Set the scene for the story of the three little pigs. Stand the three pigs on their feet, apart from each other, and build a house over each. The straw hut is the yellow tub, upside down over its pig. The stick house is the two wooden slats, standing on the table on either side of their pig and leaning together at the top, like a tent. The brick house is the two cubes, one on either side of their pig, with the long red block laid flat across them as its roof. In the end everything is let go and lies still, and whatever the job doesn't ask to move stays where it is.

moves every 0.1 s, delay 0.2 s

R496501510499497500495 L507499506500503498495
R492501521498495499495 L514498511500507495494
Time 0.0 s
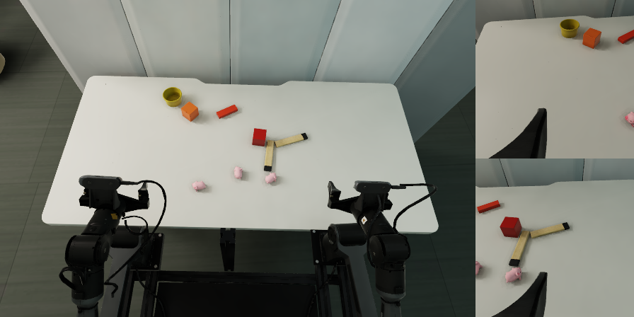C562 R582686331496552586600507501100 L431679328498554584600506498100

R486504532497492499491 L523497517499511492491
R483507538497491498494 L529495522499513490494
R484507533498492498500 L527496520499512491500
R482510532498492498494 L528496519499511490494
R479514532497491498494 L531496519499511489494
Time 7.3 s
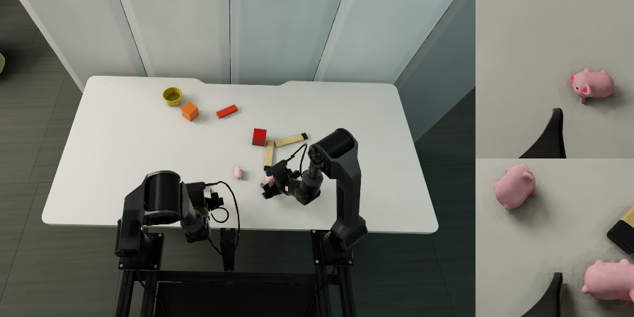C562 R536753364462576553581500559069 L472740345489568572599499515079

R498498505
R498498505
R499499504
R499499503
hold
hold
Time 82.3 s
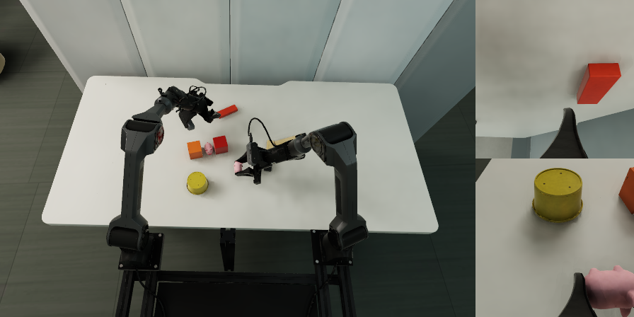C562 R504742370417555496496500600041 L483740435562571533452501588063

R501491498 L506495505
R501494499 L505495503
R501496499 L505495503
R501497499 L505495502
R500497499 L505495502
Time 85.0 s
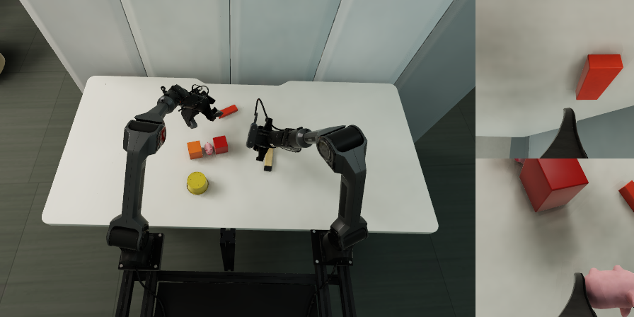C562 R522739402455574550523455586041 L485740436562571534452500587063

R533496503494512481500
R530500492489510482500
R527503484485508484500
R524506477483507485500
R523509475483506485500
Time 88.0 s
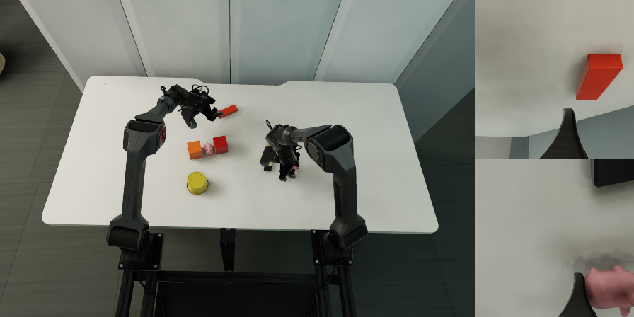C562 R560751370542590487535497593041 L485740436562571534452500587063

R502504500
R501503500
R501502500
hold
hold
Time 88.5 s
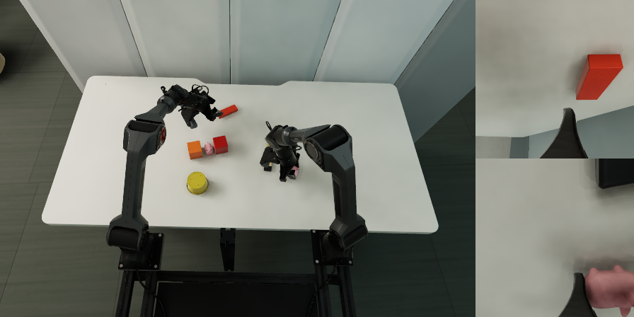C562 R560752370542590486535498594041 L485740436562571534452500587063

hold
R499500500500500500537 L506506504
R499500500500500500537 L512513509
R500500500500500500524 L519522512
R500500501500500500506 L524531510
R498495501 L524532507
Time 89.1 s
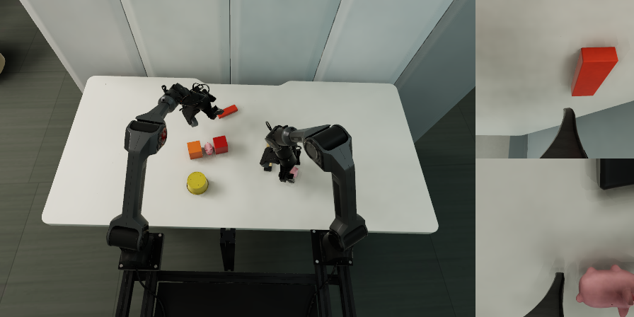C562 R560752370542590486535498594077 L487740440562570536451498587063

R497491501 L522529506
R494481502 L517522504
R492472503501501500500 L513517502
R491462504503502502500 L508513499498500499486
R493457504503502504500 L505510497498500499486
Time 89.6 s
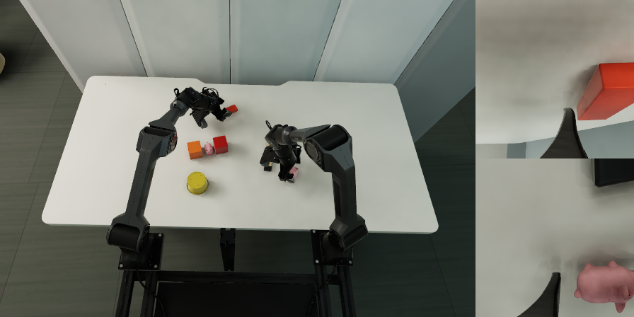C562 R560750371543589486535497593078 L494749443561570536451498587063

R503458503505505505496 L504508496498500500493
R513460503506508506500 L503507496
R526468503507513506492 L504507496
R537475501506516505494 L504507495
R530485499504513504500 L503506496
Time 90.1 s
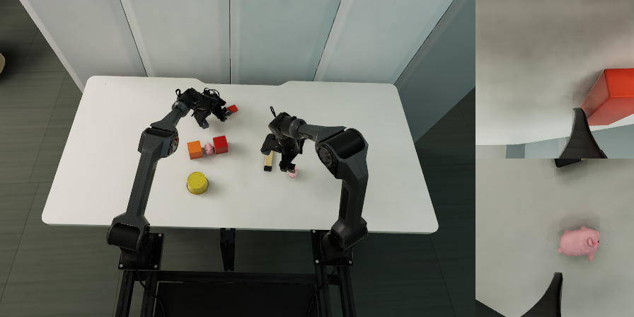C562 R561734374537593492543491590072 L495750444561570536451498587050

R528488500504512504500 L502505497
R528488502505513505500 L501503498
R530487502506515505493 L500502499500500500467
R531487502506515505493 L500501499500500500467
R529488502506514505493 L500501499500500500480
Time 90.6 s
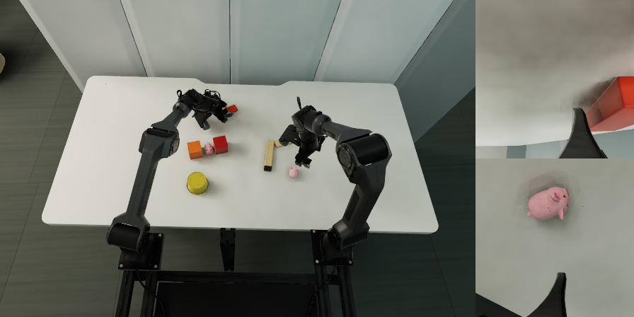C562 R575728374531595491560488579066 L496751443561571535451499587037

R528489501505513505500 L500500499500501500489
R525490501505512504500 L500500499500501500489
R522491501505510504500 L500500499500500500489
R519491501504509503500 L500494500
R518491501504508503500 L499488500
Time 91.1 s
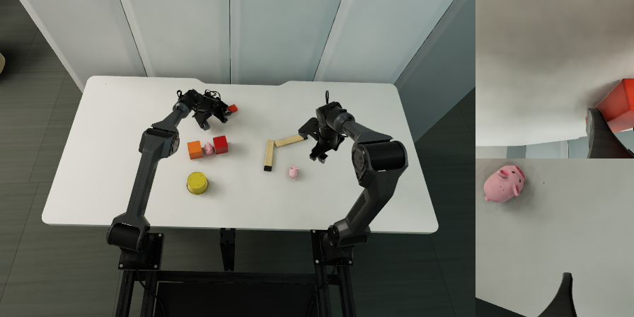C562 R586725375526596492573486567060 L496752443561571535451500587029

R514492501504506503500 L500482500
R510493501503504503500 L500476502
R507495501503503503500 L500473503
R504496500502502502500 L500477502
R503496501502501502500 L500480502
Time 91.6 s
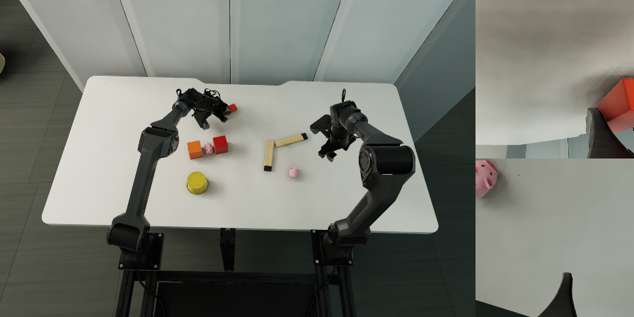C562 R593723375523597493580485558060 L496748442561571535451500587029

R502496501502501502500 L500483501
R502495501 L500484501
R502495501502501501500 L500483501
R503495501502501501500 L500482501
R503495501503502501500 L500482501
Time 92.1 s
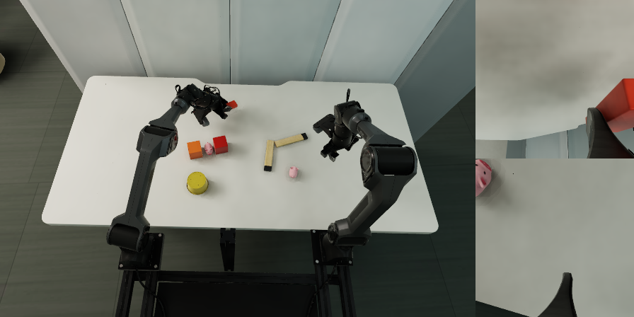C562 R594722375522597493581485556060 L496744442561571535451500587029

R502495501502501501500 L500485501
R501496501 L500489501
R500497501 L500492501
R500497501 L500492501
R499496501 L500493501
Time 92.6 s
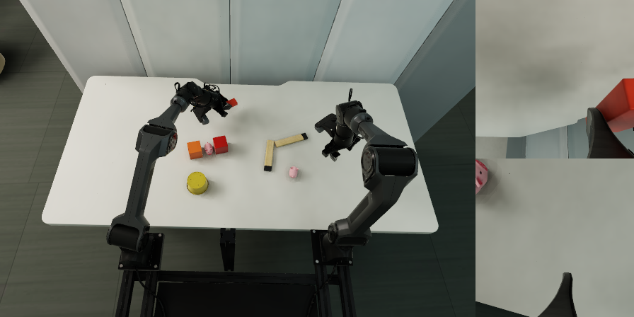C562 R595722375522597493582485555060 L496741443561571535451500587029

R499497501 L500495501
R499498501 L500497501
L500498501
hold
hold
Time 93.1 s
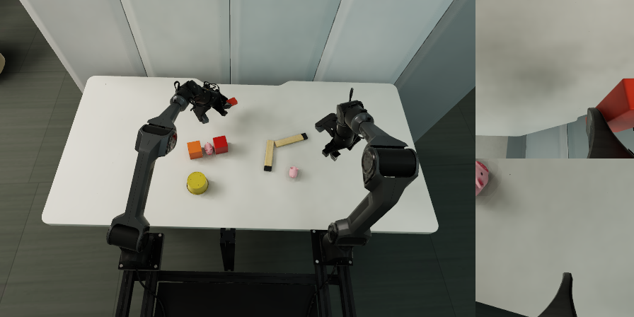C562 R595721375522597494582485555060 L496740443561571535451499587029

L497496494500502500490
L493494487499504500490
L487491475499507501490
L482490468499508501490
L485493476500506501490
L484494475500505500490
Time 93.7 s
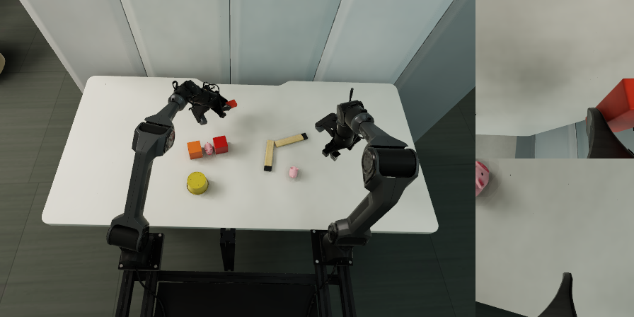C562 R595721375522597494582485555060 L495737437562572531456500590029

L484493471500505500490
L484493467500506500490
L484493466501506500490
L484493464501505500490
L484494461500505500490
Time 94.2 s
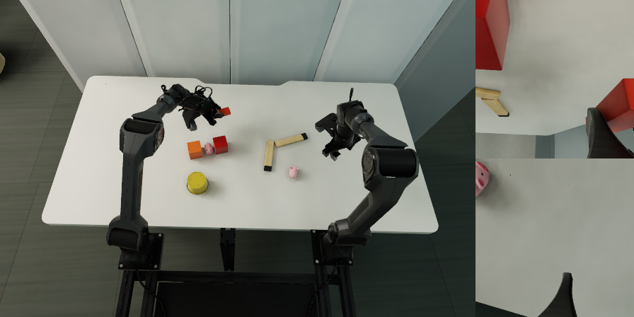C562 R595721375522597494582485555060 L488732423564573524464501593029

L485495460501505500490
L485497460501504499490
L486498462501504499490
L487504465501503499490
L488508468501503500490
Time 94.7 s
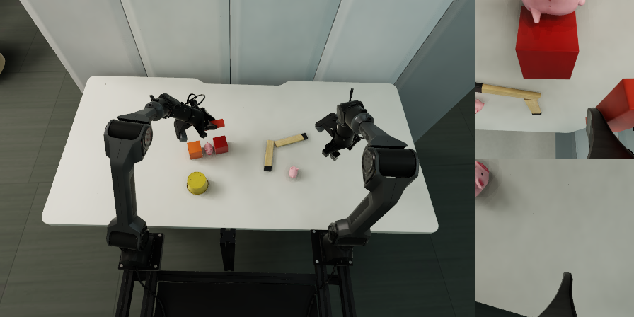C562 R595721375522597494582485555060 L482729406567572519472501596029

L491509476
L492514485
L493517492
L494518494
L494518497
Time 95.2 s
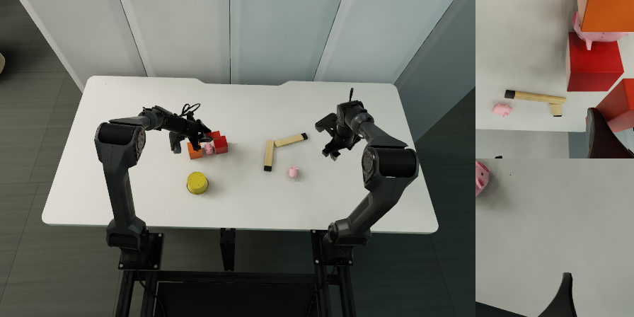C562 R595721375522597494582485555060 L480731396568571517476500597029

L494519499
L494519499
L495519499
L495516499
L495516499
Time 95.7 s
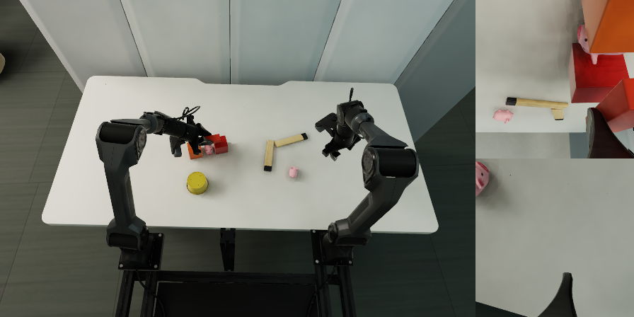C562 R595721375522597494582485555060 L480735395568571518476499597029

L495517499
L494516498
L494514498
L495511498
L495510498
